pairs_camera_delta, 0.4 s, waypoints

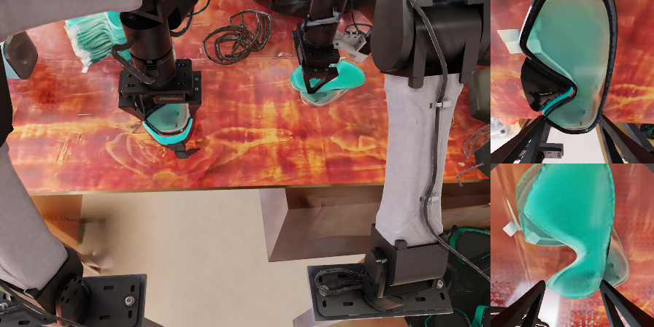R 133 -189 730, -4 50 86, 11 86 -49, 80. L -135 -89 594, -4 50 87, 100 -5 8, 79. Camera 558, 3 -49 -87

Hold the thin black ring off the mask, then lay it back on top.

R: position x=+1 y=+2 z=+1 grip=-6 | L: position x=+0 y=-2 z=-4 grip=-5
